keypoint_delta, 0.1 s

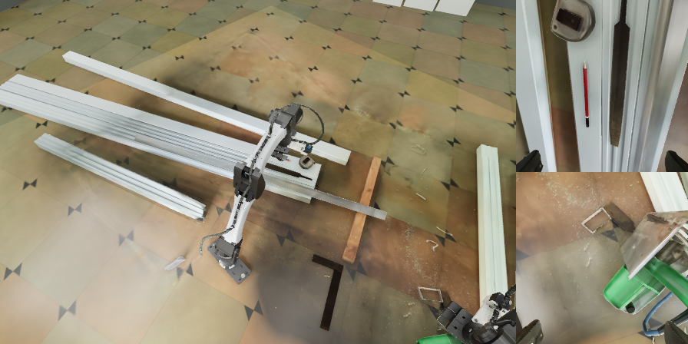R 531 799 90, 34 89 31, 70 -2 -71, 92. L 111 871 755, 9 96 28, -34 29 -89, 93. Camera 1095, 0 81 59, 100 0 0

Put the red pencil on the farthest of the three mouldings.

R500500500497500503503500497 L501502501498501495501499504
